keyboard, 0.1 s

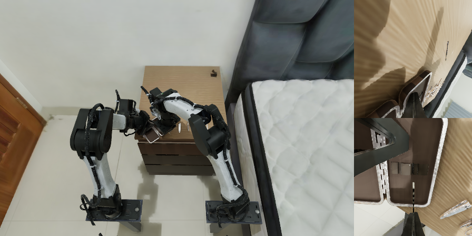R -47 861 503, -2 100 2, 74 0 67, 1. L -117 878 557, 65 65 39, 46 -74 48, 0. Camera 1374, 0 83 56, 100 0 0

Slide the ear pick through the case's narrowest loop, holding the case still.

R> a1 x1
